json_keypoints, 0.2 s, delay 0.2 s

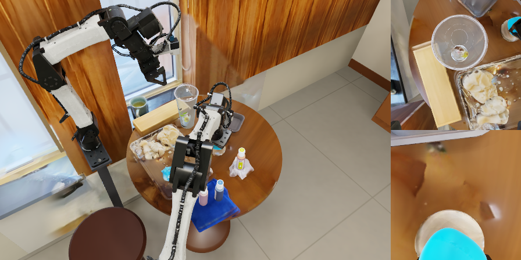R 414 38 43, 28 11 -95, 42 -91 2, 43. L 297 239 297, 43 -10 -90, -25 -97 -1, 93. Camera -37 -503 944, 35 54 -76, 84 -54 0
{"right": {"points": [380.3, 24.7, 157.4, 400.6, 66.9, 42.4, 427.5, 9.6, 43.6]}, "left": {"points": [245.2, 251.1, 404.9, 282.8, 184.7, 296.4, 311.1, 293.8, 298.1]}}

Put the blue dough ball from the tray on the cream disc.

{"right": {"points": [380.5, 27.6, 143.9, 400.5, 69.2, 29.2, 426.4, 15.7, 29.7]}, "left": {"points": [245.8, 251.4, 405.2, 288.4, 182.9, 299.7, 315.1, 293.7, 300.1]}}
